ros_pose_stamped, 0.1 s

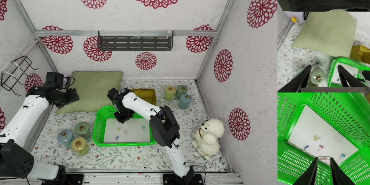R 304 3 107, 6 4 -100, 61 -79 0, 31. L 362 292 234, 55 -2 -84, 33 -91 24, 70. Camera -143 -77 861, 67 0 -75, 0 -100 1
right_pose: {position: {x: 0.3038, y: 0.0028, z: 0.1071}, orientation: {x: -0.945, y: -0.324, z: -0.035, w: 0.010}}
right_gripper: {position: 0.0309}
left_pose: {position: {x: 0.3619, y: 0.2918, z: 0.2335}, orientation: {x: 0.938, y: 0.197, z: 0.277, w: 0.068}}
left_gripper: {position: 0.0701}

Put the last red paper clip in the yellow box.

right_pose: {position: {x: 0.3045, y: 0.0052, z: 0.1213}, orientation: {x: -0.942, y: -0.331, z: -0.050, w: 0.017}}
right_gripper: {position: 0.0000}
left_pose: {position: {x: 0.3617, y: 0.2915, z: 0.2334}, orientation: {x: 0.938, y: 0.197, z: 0.276, w: 0.069}}
left_gripper: {position: 0.0704}
